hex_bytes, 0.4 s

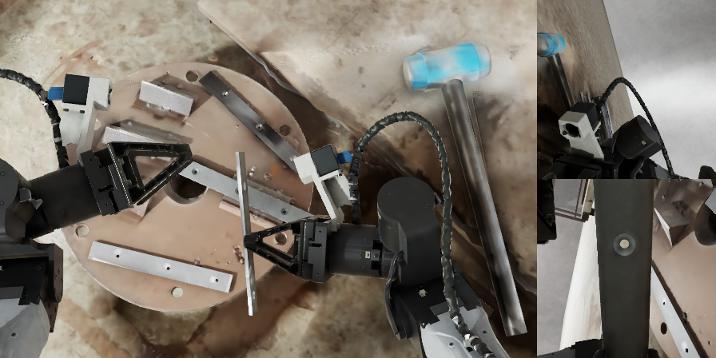R -12 879 168, -97 22 13, 25 92 29, 23. L -90 764 233, 94 0 35, 9 -97 -23, 76. Camera 1049, 0 96 27, 100 0 0

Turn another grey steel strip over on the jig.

89079F6FF9138B99EEFFF6BC77695275D7537CA2E7
